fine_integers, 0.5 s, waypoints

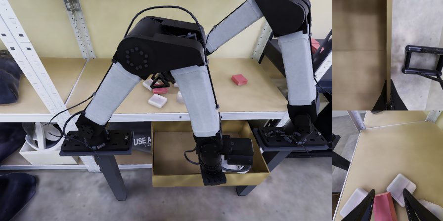R 274 139 522, 1 77 -63, 100 -7 -7, 59. L -81 -54 387, -1 -23 -97, -100 1 1, 5. Camera -319 124 961, 70 -5 -72, -4 -100 2
27417,13942,52247,-17678,-15958,-7696,5945,-8098,-5446,38701,20871,-21013,2372,498

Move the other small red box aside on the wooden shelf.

26386,10515,53935,-14655,-17061,-7787,5962,-8169,-5521,38682,20896,-20923,2440,0
